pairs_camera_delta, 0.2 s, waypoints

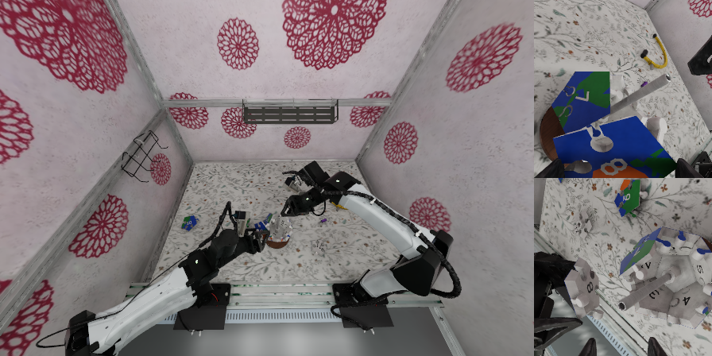R 75 136 620, -63 53 57, 71 9 70, 36. L -25 211 628, 68 -19 71, 70 -11 -71, 76. Camera 799, 0 -64 -77

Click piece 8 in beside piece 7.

R: position x=+3 y=+2 z=-2 rotation rx=+7.3 ry=-1.8 rz=-4.3 grip=+1 | L: position x=-1 y=+17 z=+12 rotation rx=-5.7 ry=+0.9 rz=-4.5 grip=-41
